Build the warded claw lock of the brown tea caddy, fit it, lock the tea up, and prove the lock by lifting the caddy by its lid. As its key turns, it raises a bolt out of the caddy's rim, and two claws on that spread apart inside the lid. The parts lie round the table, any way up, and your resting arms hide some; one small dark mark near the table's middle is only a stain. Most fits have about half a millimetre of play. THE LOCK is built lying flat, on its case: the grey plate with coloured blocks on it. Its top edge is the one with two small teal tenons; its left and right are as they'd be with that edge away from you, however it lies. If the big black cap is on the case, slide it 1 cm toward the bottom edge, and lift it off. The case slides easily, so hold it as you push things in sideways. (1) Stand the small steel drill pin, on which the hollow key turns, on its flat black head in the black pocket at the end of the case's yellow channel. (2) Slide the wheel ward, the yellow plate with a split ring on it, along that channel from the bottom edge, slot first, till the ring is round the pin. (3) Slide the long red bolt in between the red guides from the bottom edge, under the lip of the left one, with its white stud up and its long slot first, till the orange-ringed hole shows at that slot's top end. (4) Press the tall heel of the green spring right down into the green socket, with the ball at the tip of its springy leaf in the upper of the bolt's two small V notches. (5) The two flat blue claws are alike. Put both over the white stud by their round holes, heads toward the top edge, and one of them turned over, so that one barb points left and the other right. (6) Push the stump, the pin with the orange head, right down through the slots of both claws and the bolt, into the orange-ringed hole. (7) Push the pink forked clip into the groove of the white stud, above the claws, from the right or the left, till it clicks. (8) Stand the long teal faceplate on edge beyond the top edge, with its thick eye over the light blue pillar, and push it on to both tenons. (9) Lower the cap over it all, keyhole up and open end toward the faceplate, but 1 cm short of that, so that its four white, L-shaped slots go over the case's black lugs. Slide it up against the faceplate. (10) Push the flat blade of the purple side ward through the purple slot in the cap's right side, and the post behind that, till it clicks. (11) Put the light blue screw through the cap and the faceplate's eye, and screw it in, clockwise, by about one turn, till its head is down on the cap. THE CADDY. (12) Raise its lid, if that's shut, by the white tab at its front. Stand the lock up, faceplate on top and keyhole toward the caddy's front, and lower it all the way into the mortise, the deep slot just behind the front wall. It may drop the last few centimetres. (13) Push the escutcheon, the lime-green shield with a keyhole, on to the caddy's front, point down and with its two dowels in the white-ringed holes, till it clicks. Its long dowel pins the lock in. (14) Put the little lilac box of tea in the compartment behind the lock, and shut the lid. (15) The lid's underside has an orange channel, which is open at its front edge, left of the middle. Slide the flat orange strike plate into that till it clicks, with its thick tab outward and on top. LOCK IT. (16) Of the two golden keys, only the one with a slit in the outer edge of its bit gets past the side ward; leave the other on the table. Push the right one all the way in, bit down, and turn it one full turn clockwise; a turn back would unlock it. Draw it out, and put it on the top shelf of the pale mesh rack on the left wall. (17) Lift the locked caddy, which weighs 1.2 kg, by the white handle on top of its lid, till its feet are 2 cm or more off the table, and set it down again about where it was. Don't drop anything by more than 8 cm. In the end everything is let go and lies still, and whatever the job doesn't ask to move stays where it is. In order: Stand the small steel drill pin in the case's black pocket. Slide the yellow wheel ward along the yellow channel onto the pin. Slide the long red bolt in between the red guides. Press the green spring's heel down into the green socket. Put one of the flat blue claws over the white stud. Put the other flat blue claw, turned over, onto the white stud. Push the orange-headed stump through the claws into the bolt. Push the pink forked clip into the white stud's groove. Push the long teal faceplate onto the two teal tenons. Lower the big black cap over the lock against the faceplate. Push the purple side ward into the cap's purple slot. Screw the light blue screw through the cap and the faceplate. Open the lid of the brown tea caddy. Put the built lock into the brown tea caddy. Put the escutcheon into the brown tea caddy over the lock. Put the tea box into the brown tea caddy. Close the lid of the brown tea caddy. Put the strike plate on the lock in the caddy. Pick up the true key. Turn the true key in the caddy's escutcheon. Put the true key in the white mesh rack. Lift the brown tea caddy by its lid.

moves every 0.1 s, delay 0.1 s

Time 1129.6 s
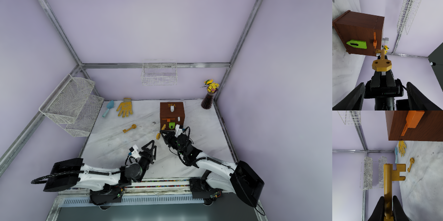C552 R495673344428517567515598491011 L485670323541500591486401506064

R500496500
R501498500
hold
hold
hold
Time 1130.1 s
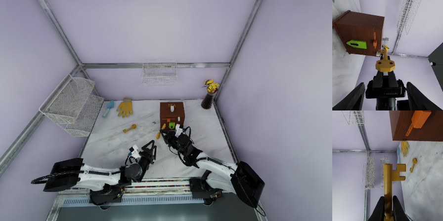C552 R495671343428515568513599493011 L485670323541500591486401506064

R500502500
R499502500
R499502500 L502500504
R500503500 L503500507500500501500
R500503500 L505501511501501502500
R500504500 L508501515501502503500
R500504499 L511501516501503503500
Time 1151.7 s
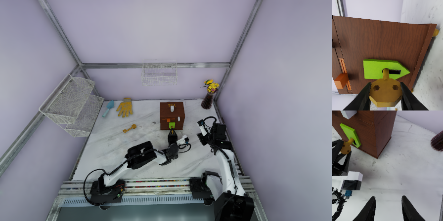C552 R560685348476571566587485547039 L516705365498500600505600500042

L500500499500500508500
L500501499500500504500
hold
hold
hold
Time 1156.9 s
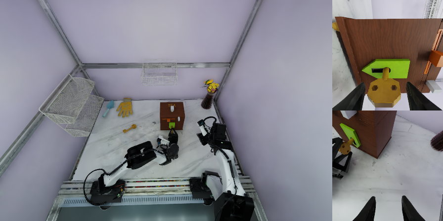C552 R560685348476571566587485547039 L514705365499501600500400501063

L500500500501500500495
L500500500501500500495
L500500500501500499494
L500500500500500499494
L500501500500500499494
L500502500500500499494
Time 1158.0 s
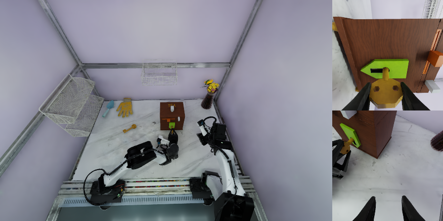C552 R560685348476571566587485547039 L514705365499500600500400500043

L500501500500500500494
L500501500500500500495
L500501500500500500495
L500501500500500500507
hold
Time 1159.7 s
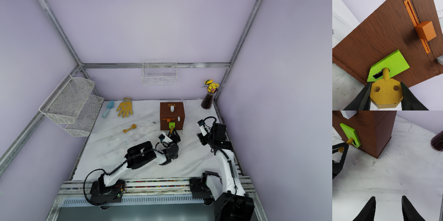C552 R560685348476571566587485547039 L514704365499501600562422501042

L500501501500500568500
L500501501500500567500
L500501501500500567500
L500501501500500566500
L500501501500500566500
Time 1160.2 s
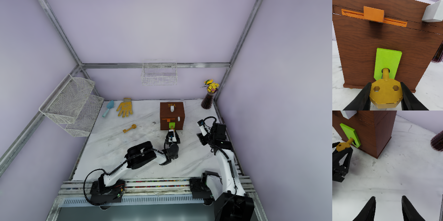C552 R560685348476571566587485547039 L515704365498501600599490502042

L500501501500500566500
L500501501500500566500
L500501501500500566500
L500501501500500565500
L500501501500500564500
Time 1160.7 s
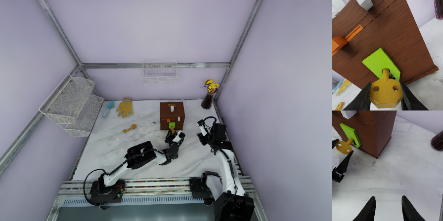C552 R560685348476571566587485547039 L515704365498501600577563501042

L500501500500500560500
L500500499500500556500
L500501499500500547500
L500500499500500540500
L499500500500500528500
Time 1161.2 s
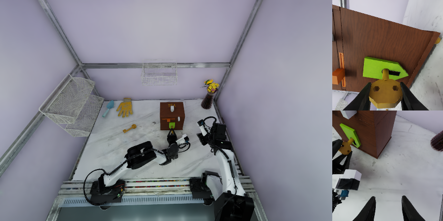C552 R560685348476571566587485547039 L516705365498501600516599500042

L499500500500500519500
L499500500500500511500
L500500500500500506500
L500499500500500503500
hold
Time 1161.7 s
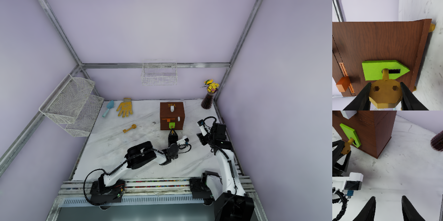C552 R560685348476571566587485547039 L516706365498501600500600499042

hold
L500499498501500499500
L500499497501500497500
L500499495500500497500
L499499494500500497500
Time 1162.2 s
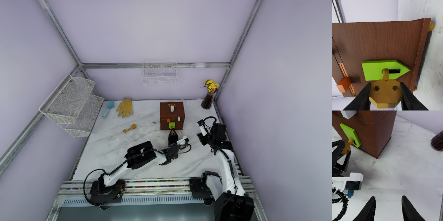C552 R560685348476571566587485547039 L516706365498501600499600499042

L499499492500500497500
L499499490501500497500
L499498489501500497500
L499498488
L499498489
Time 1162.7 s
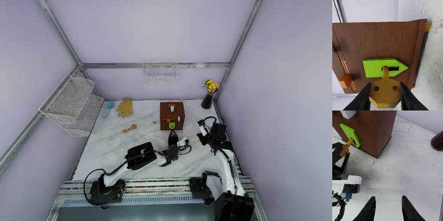C552 R560685348476571566587485547039 L516706362498500600500600500042

L499498490
L499497490
L498497490
L498497490
L499497489
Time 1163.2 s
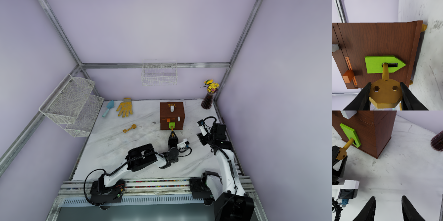C552 R560685348476571566587485547039 L516706359498500600501600500042

L499497490
L498497489
L498496489
L499496490
L499496489
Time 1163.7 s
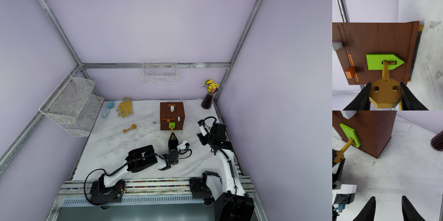C552 R560685348476571566587485547039 L516706356498499600501600501042

L499496489
L498496490
L498496489
L498496489
L499496489
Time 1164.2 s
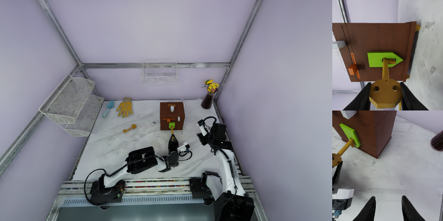C552 R560685348476571566587485547039 L516706353498499600501600501042

L499496489
L499495489
L499494491
L498493494
L498492497
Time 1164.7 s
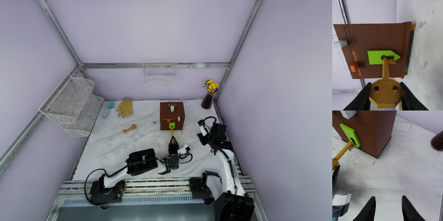C552 R560685348476571566587485547039 L516707349498500600500600500042

L498491498
L499491499
L500491499
L500491499
L501493499
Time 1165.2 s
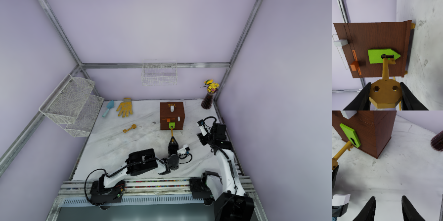C552 R560685348476571566587485547039 L516707349498500600500600500042

L500497499
hold
hold
hold
hold
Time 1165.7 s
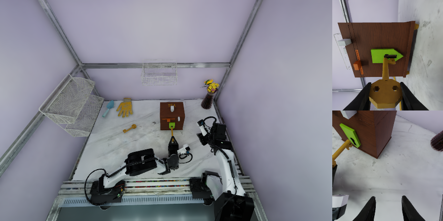C552 R560685348476571566587485547039 L516705348498499600501600501042

L500497495
L500493491499500500500
L482476485499498495500
L465460483499496489500
L446448488500493482500
L437445494500491477500
L433450498499491476500
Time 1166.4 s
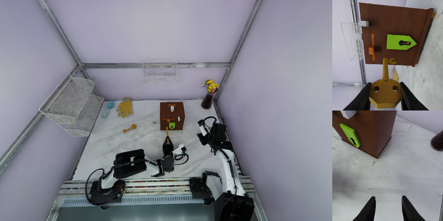C552 R560685348476571566587485547039 L504691342496500600512599500042

L432456501499491477500
L431460505499491478500
L432464506498492479500
L432467507498492480500
L433469508497492481500
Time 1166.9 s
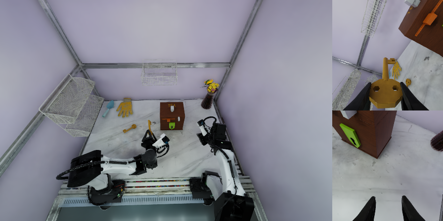C552 R560685348476571566587485547039 L476666341485502599548587506042

L433473511497493482500
L435476513496494484500
L437476516496494483500
L440473518496495481500
L441470521497495479500
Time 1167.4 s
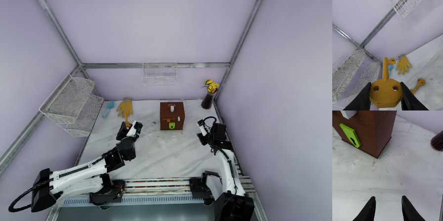C552 R560685348476571566587485547039 L441645346470506595575563520042

L441471523497496478500
L443473526497497477500
L446474528498498475500
L448475532499499474500
L450476536500500472500
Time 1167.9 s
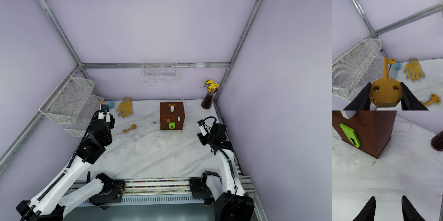C552 R560685348476571566587485547039 L409628353457511589586533538042

L451478540501500471500
L452480544502500470500
L455491542498502475500
L457500539495504479500
L459505530492506485500
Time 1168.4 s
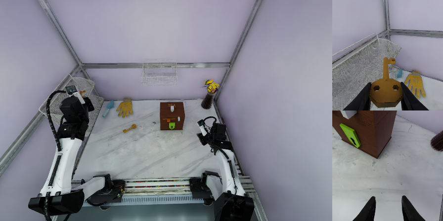C552 R560685348476571566587485547039 L385618366452521585588506548042

L459508527490506489500
L464515524487507491500
L467520522485507492500
L476525517483506491500
L482528513481506492500
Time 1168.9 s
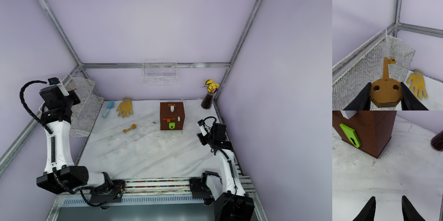C552 R560685348476571566587485547039 L366619374456535583588498548042

L488530510481505492500
L489532507481504492500
L491529504484503493500
L493525503487503495500
L495519501491503497500
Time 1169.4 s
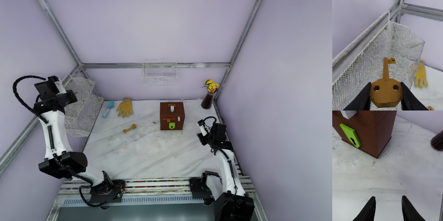C552 R560685348476571566587485547039 L361626378462553576589498546042

L496512502494502498500
L496509503496502499500
L496507504497502499500
L495507504497502499500
L495507504
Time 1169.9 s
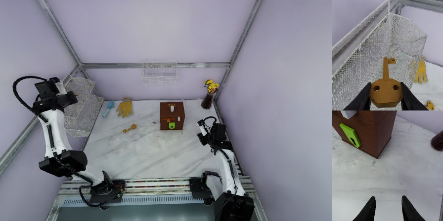C552 R560685348476571566587485547039 L361629377464557574590498544042

L495506504
L498505503
hold
hold
L500498500
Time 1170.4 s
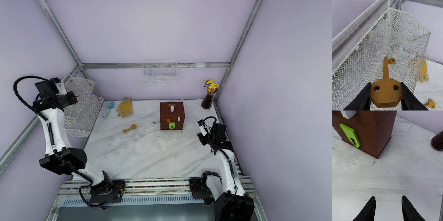C552 R560685348476571566587485547039 L360631378466559573590499543042

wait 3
L498501501
L496503502
L495504503
L494506505
L494508507
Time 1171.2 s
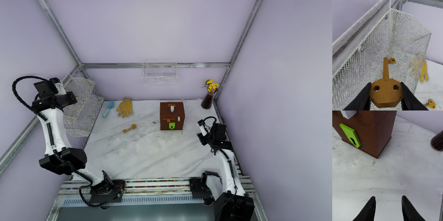C552 R560685348476571566587485547039 L359631378466559573590499544042

L494509508
L494511508
L494512507
L494513507
L494513506
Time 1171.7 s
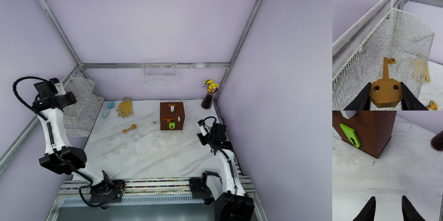C552 R560685348476571566587485547039 L357632379465559573590499544042

L495514506
L497513505
L499512503
L500509501
L500507500
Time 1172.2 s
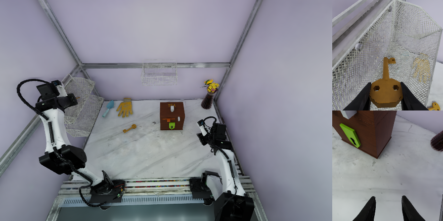C552 R560685348476571566587485547039 L356637380466560572590499544042

L502508496
L503510494
L504511494
L504513493
L504516493
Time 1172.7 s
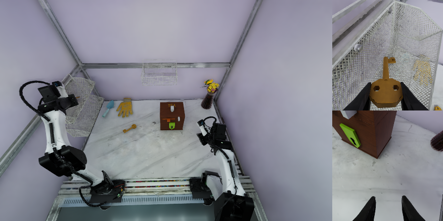C552 R560685348476571566587485547039 L355638380465557575590499543042

L504517492
L504519492497500499500
L504521491496499498500
L505522491495499498500
L504521492494499497500
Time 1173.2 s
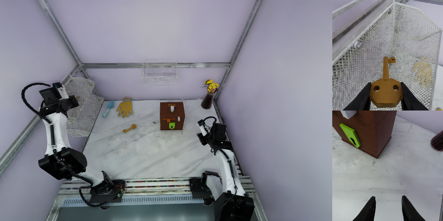C552 R560685348476571566587485547039 L356638380464554576590499543042

L500500500500500500500
hold
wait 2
L500503499499500500509
L500505499
L500507499
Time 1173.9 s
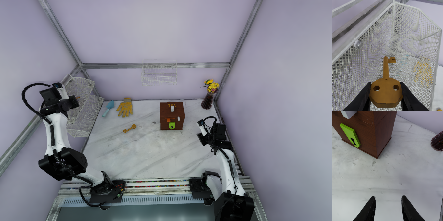C552 R560685348476571566587485547039 L356638380464553576590499543042

L500509499498500499500
L501512498
L501514498497500498500
L501516498497499498500
L501517497497499498500
L501518497496500498500
L502518496496500498500
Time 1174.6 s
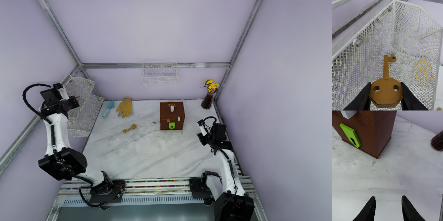C552 R560685348476571566587485547039 L356640380464554576590499543042

L502517496496499498500
L502518496496499498500
L502517496496499498500
L502518495496499498500
L503517495496499498500
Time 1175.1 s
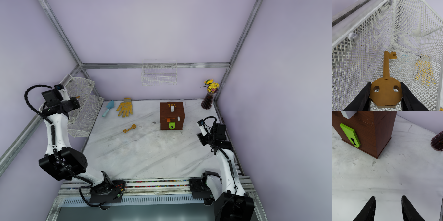C552 R560685348476571566587485547039 L355642380464555575590499543042

L503517495496499498500
L503512495497499498500
L503511495497500498500
L503511495497500498500
L502511495497499498500
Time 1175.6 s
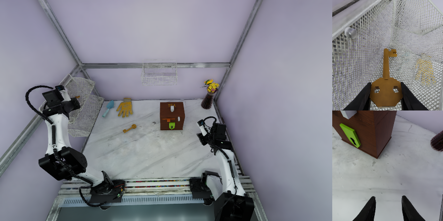C552 R560685348476571566587485547039 L356644380465556575590499543042

L502510495497499499500
L502505496
L502504496
L500500500500500500500
L500500500
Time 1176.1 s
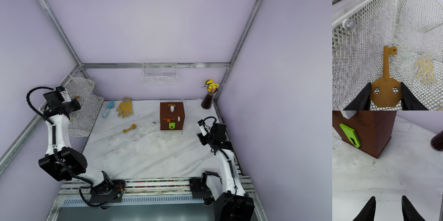C552 R560685348476571566587485547039 L356645379464557574590499544042

hold
hold
L500500500500500500514
L500500500500500500511
L501500501500501500505
L502501501
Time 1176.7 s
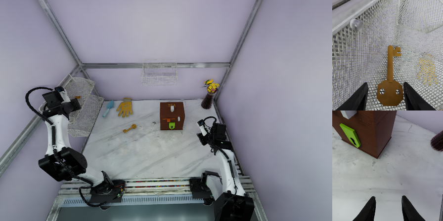C552 R560685348476571566587485547039 L354645378463557573589499545054

L502501501
L502501501
L502501501
L502501501
L502501501
L502501501
L501501501
L501501501
hold
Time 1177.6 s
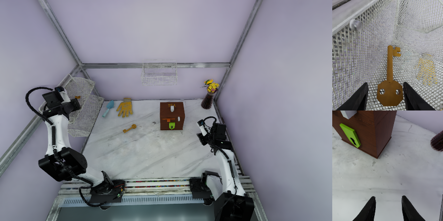C552 R560685348476571566587485547039 L355645378463557574589499545053

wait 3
L501498501
L501495501
L501484500
L501474500
L504459499502499501500
L506448497505498503500
L519448488509497504500
L529451481511496505500
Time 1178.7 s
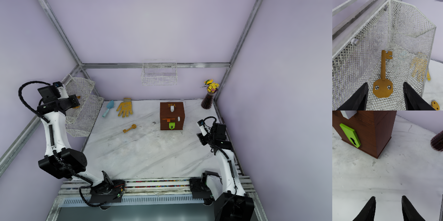C552 R560685348476571566587485547039 L359635378467557575591498541053

L544462473511495505507
L553464467513494506507
L558471465513492505500
L557475468513490504500
R491496498498503501505 L546493476510497502500
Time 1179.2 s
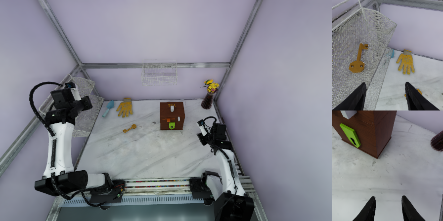C552 R560685348476571566587485547039 L387629369472552580594500533059

R483491495496505501505 L536512482507504500500
R464479499494512503500 L525530487505513499500
R454466504493519504500 L526534493506521498500
R451461517494525504500 L532532498509529497500
R458466527493531504500 L536528502512534497500
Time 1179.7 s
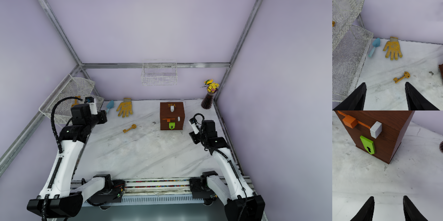C552 R544678348475574562587489548043 L406647359489557581599499515059

R467472539495534503500 L539526503515536497500
R471473545498533503500 L542525504518538497500
R473472551502530504500 L543524504520539496500
R473472554504527504500 L543522504522539496500
R475475554505523504500 L543521504525539495500
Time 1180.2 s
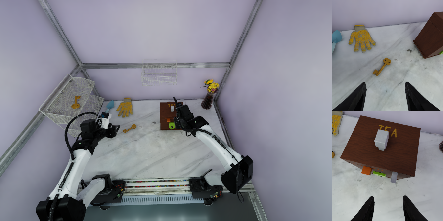C552 R523666364488576563597496523043 L422673354531556577595489469059

R477478553505519503500 L543522505526538494500
R486485539504515502500 L540521505527536494500
R492490528503512500500 L537517505528534494500
R500496512502508499500 L528502507528526495500
R502498506501506498500 L520491509527519497500
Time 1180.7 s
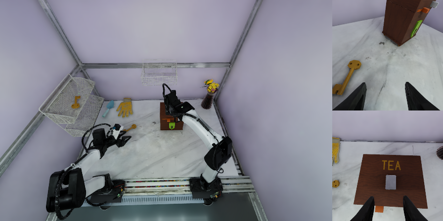C552 R513659382496572569600500505043 L439698350571540558567483428059

R504500502501504498500 L511479511524511498500
R503500502501504498500 L504477512519506500500
R502499502501503498500 L500480511514502500500
R502500502501503498500 L498485510510501501500
R501500502 L498488509508500501500
